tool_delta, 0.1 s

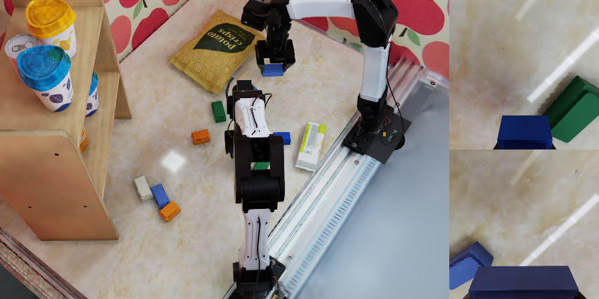R 149 1086 965, 0 100 -1, 100 0 6, 63. L 58 1107 667, 1 100 -1, 100 -1 5, 31. Camera 1170, 0 85 53, 100 -1 0

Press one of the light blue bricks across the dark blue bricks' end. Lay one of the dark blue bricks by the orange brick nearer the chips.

R500500500500500500488 L519487501501499469488
